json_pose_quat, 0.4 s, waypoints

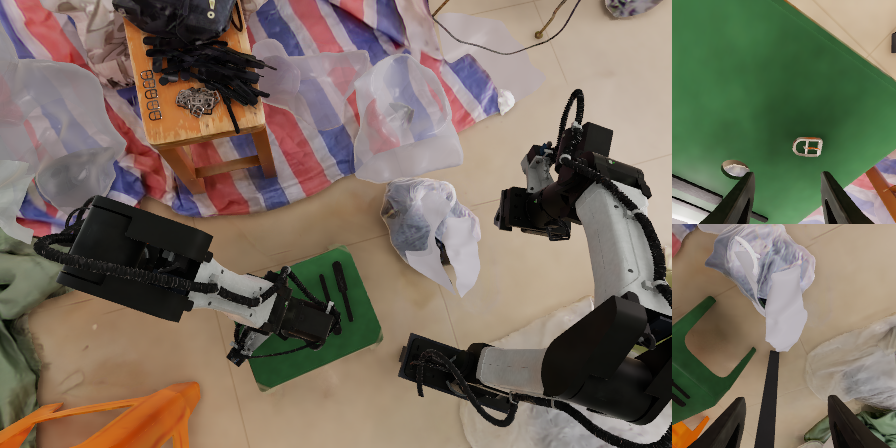R 278 -309 462, -1 0 -100, 18 -98 0, 58. L 1 40 315, 0 -3 -100, 31 95 -3, 47. Camera -4 4 1239, 22 -2 -98, 32 -94 9
{"right": {"position": [0.278, -0.309, 0.462], "rotation": [0.001, 0.996, 0.092, -0.006], "gripper": 0.058}, "left": {"position": [0.001, 0.040, 0.315], "rotation": [0.003, 0.157, 0.987, -0.013], "gripper": 0.047}}

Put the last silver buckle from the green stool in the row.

{"right": {"rotation": [0.000, 0.996, 0.092, -0.007]}, "left": {"position": [-0.002, 0.055, 0.309], "rotation": [0.001, 0.174, 0.985, 0.004]}}
